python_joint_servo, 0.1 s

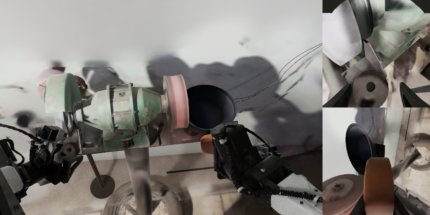R joints 21 48 27 -27 21 108, 252 -186 121, 71 -11 -70, -70 4 -72, 34. L joints 24 98 39 0 54 49, 349 222 65, 60 -63 -50, -70 -72 6, 76. Camera -74 43 765, 60 -12 -79, -20 -98 0
right.servo_j([0.374, 0.837, 0.464, -0.468, 0.369, 1.888])
right.gripper.move(0.034)
left.servo_j([0.411, 1.708, 0.673, 0.005, 0.951, 0.863])
left.gripper.move(0.076)

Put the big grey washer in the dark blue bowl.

right.servo_j([0.250, 0.984, 0.720, -0.599, 0.219, 1.816])
right.gripper.move(0.000)
left.servo_j([0.407, 1.705, 0.671, 0.056, 0.917, 0.858])
left.gripper.move(0.077)
